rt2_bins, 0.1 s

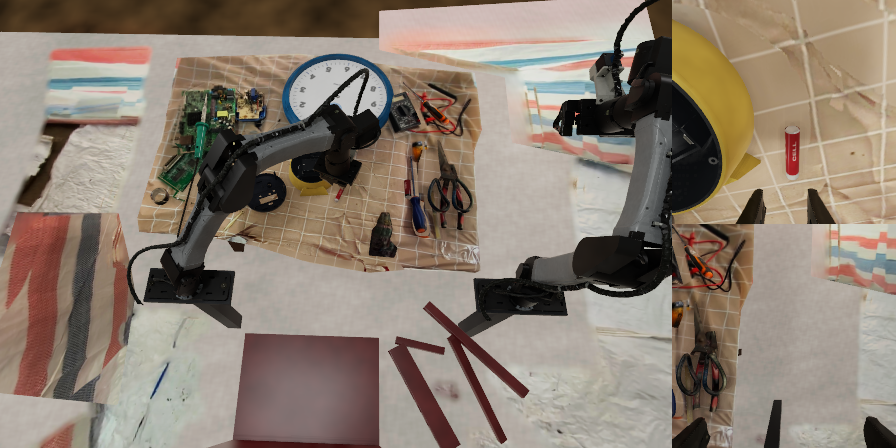R 278 -444 304, 47 1 -88, 1 -100 0, 93. L 266 46 57, 1 0 -100, -39 -92 0, 27. Camera -256 22 1000, 40 2 -92, 4 -100 -1

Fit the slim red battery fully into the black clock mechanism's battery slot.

0 128 128 128 128 128 128 0 128 128 128 128 128 128 179
